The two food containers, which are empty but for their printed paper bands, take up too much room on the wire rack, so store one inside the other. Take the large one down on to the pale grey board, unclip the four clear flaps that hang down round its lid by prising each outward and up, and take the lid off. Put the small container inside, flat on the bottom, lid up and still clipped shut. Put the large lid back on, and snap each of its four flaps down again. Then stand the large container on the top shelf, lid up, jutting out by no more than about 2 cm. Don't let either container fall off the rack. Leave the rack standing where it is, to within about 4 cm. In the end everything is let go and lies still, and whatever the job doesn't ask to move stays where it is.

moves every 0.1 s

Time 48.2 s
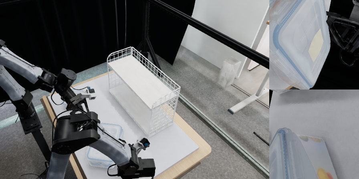C542 R484706385482544588548582469061 L444686407566548442539412472063

R499496501503501502531
R500490504507501503508
R500488505508502503500
R500488505507502503500
R500488504507502503500
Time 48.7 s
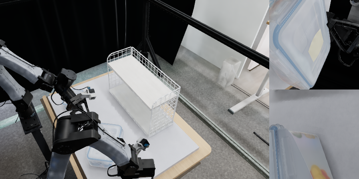C542 R484706385482545588547582468080 L444686407566548442539412472063

R500489504506501502500
R503484502505501502500 L506505513498503498500
R507480500503501501500 L511510525496506496500
R510478499 L513513529495509495500
R511475497501501499500 L517511522493514492500
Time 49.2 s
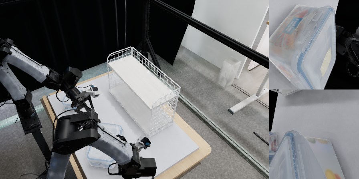C542 R485702386481540590543585471080 L448691417567547442541412476063

R509471494500502499500 L520505517492518488500
R507473493 L518501511493517488500
R502470487499504500500 L523502502493517488500
R497469482498505503500 L528503494493518487500
R495473482498505503500 L527504492494516489500
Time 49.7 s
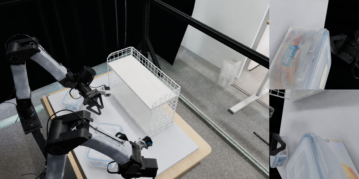C542 R486693383483539590538587469080 L459696424562536430529407479063

R491472478497507505495 L528507488493514491500
R486472475495508506495 L529506483493514491500
R486476477495507506495 L526505483493512493500
R480482473494507508494 L519509478494511495500
R474489470493508512495 L512510475494509497500
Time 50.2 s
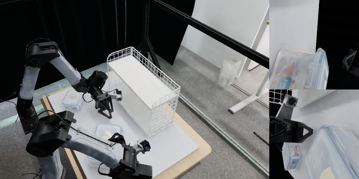C542 R483683374492540591528589464071 L470699421557527422519404480063

R478494475493506510500 L508508478495507498500
R477497476493505510500 L503508479496506499500
R478501478493504509500 L499505481496504500500
R476504477494504509500 L498506481497503500500
R481503482494503506500 L496509484497503501500
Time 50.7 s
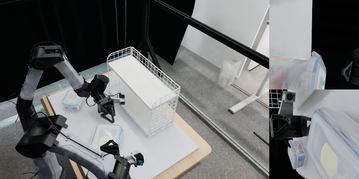C542 R477682365497542591511590459070 L473699415554523419514403482063

R483503486494501504495 L494512487498502503500
R484503488495500504495 L494513489498501504500
R484504487495500504494 L494513489498501504500
R485504487495501504500 L494513488498501504500
R486504489495500504500 L495513489499501504500
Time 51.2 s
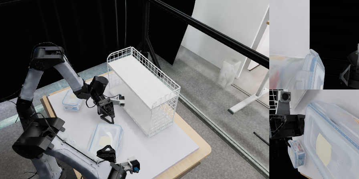C542 R474683361499543590505590457062 L472699413554521419513402483063

R486503490495500504500 L495514490499501504500
R486503490495499503500 L494514491499501504500
R486502490496499503500 L494514491499501505500
R488502493496499502500 L494515492499501505500
R489501496496498502500 L494514493498501505500
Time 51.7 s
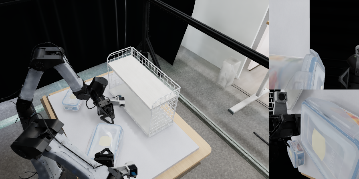C542 R473684358501545589501589455062 L472699412554522419512402482063

R490501498496497501500 L494514493498501505495
R491501498497497501500 L494514494498501505495
R491501498497497501500 L494514494499501505494
R491501498497497501500 L495512494499501504494
R493500498497498501500 L497507496499501502494
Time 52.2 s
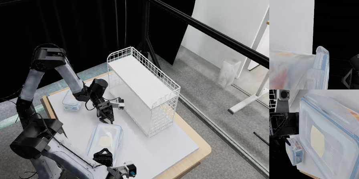C542 R471684358499546589501589454062 L471702410553523418516403483054

R495500498 L498503498499501501494
R497500499 L498502498500501501494
L498500498500501500494
L499499499500501500494
L499499499500501500494
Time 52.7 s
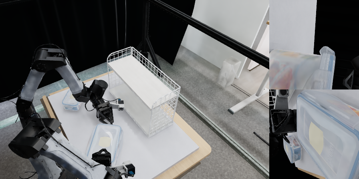C542 R470684358498548588501588452062 L471703410553523418517403484043

L500498500500501500494
L500498500500501499494
L501498500500501499494
L501497500500501498494
L501497500500500498494
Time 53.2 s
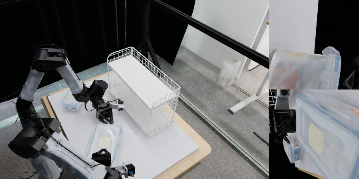C542 R470684358498548588501588452062 L471704410552523418518403484033

L501497500500500498494
L501497500500500498494
L501497500500500498494
L501497500500500498495
L501497500500500498507
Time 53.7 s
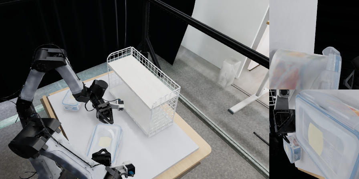C542 R470684358498548588501588452062 L471703410553523418517403484031

L501498500
hold
hold
hold
hold
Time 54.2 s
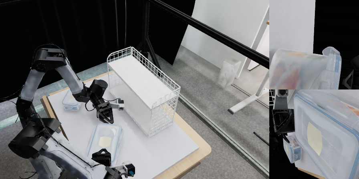C542 R470684358498548588501588452062 L471703410553522418515403483031

hold
L499501501506500501500
L499501501512500500500
L500500502517500499500
L502496503521500496500
L502498504524500496500
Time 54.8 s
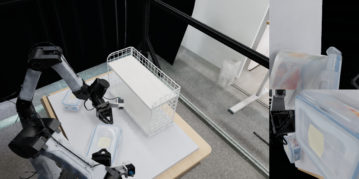C542 R470684358498548588501588452062 L471702409552531420514405472031

L501502506525499497500
L501504507526498497500
L500504508526498498500
L500503507527499498500
L500502508527499498500
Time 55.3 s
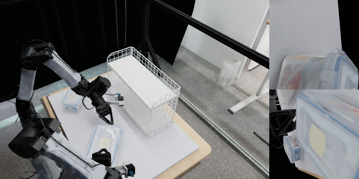C542 R470684358498548588501588452062 L471702410553548430510414450030

L499502508521499499500
L497503508515498500500
L497504508510498501500
L497503507508498501500
L497502507506498501500
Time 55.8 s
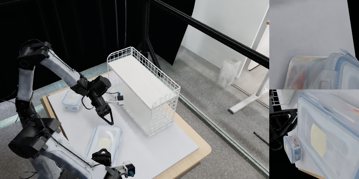C542 R470684358498548588501588452062 L471703410554554436509420440030

L498501506506498501500
L498499506504498501500
L499498504503499501507
L499499502
L500501501500500501507
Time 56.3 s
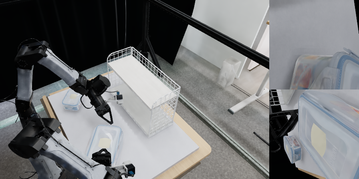C542 R470684358498548588501588452062 L471703412554558439510424436026

hold
L502499500499500499507
L502499500
L502499499499500499507
L502499499
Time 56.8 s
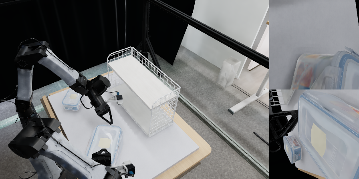C542 R470684358498548588501588452062 L470703412554558439511424436023

L502499499499500499507
L502499500
L501499499499500500507
hold
L500500499499500501507
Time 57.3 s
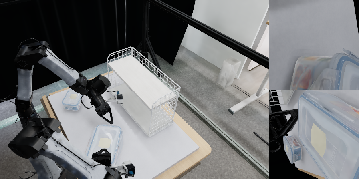C542 R470684358498548588501588452062 L471703412555558439510423436019

hold
L500501499499500501507
hold
L499502499500500501507
L499502500
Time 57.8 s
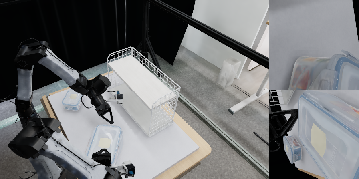C542 R470684358498548588501588452062 L471703412555557439510423437015

L499502500500500500507
L499502500
L499502500500500500507
L499502500
L499502500500500500507
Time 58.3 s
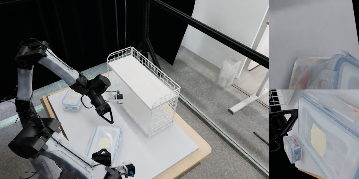C542 R470684358498548588501588452062 L471702412555557439510423437011

L499502500
L498502500500500501507
L498503500
L498503500500500501507
L498503500
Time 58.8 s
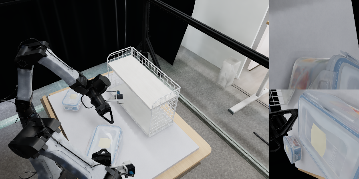C542 R470684358498548588501588452062 L471702412555557439510423437007

L498503500500500501507
L498502500
L498502500500500501507
L498502500
L498502500500500501507
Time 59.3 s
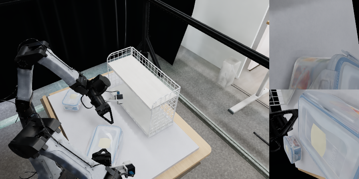C542 R470684358498548588501588452062 L471703412555557439510423437003

hold
L499500500500500500507
L500501500
L500500500500500500507
hold
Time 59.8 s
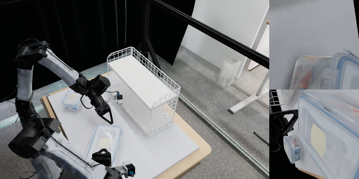C542 R470684358498548588501588452062 L471703412555557439510423437000

hold
hold
L500500500500500500540
L500500500500500500540
L500499500500501500540
L500500500500500500540
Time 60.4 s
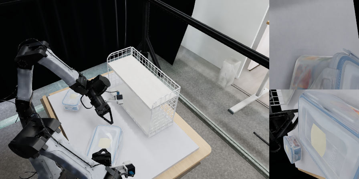C542 R470684358498548588501588452062 L471703412555557439510423437057

L500500500500501500532
L500499499500501500513
L501499500
hold
hold
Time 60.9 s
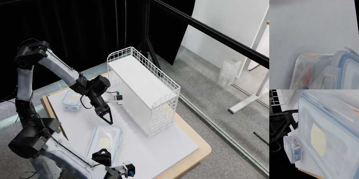C542 R470684358498548588501588452062 L470704411554558438511423437080

R496507498503499500500 L496488506
R492513497506497500500 L491478513
R488518496508496501500 L483471519501498501500
R487520496510495500500 L479463523501497501500
R486519496509494499500 L471468523501494506500
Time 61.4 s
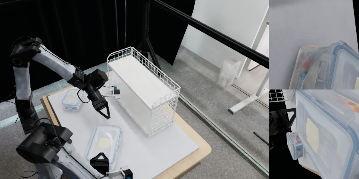C542 R467689357496540592499592460062 L466697417554559440514424437080

R486519496509493498500 L463479523501492512500
R486518497508493498500 L456491524501489518500
R485519497508493498500 L452498525502488521500
R487514498505493498500 L461503520502490518500
R488514499504493498500 L459505520503489519500
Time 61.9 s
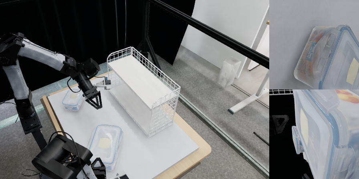C542 R464696356493530595501595470062 L455691426550567446533427440080

R488513500504493498500 L457505522503488521500
R489512500504494500500 L463503519503489517500
R489512501503495500500 L461500521503488518500
R490512502503495500500 L459500522503488519500
R491509502502496500500 L465499520503489517500
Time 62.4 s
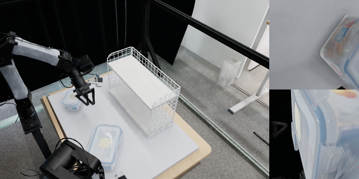C542 R462699357491526596503597474062 L442692433541577452554437444080

R492509504502496501500 L464496524504488518500
R493509505502496501500 L463494526504488519500
R494507505502496501500 L470495522504490515500
R495506507502497501500 L470495526504489517500
R496505509502497501500 L469495529504489520500
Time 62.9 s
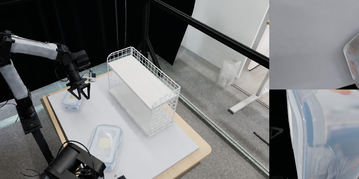C542 R461702358490526596504597475062 L434690442533585459571449451080

R497505510502497502500 L469493538504486523500
R498504510502498502500 L467497543503485526500
R498504510502499503500 L464500540502486528500
R498503510501499503500 L462500539502486529500
R499502509501499503500 L463498535502487527500
